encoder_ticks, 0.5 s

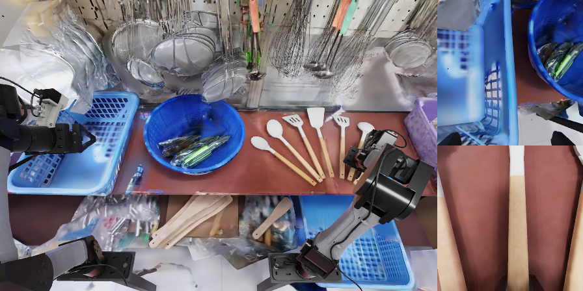R joints -37 108 58 -3 -4 -6, 368 -568 18, 52 -30 -80, -50 -87 0, 18. L joints 17 67 86 -79 26 12, 252 316 291, 54 -27 -79, -11 -96 26, 79. Camera -119 -38 825, 56 -1 -83, 1 -100 2
1626,3278,2712,2011,2005,1976,18,2244,2808,3025,1145,2342,2189,79

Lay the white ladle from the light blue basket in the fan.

1626,3277,2712,2008,2004,1977,32,2244,2808,3025,1145,2342,2189,79
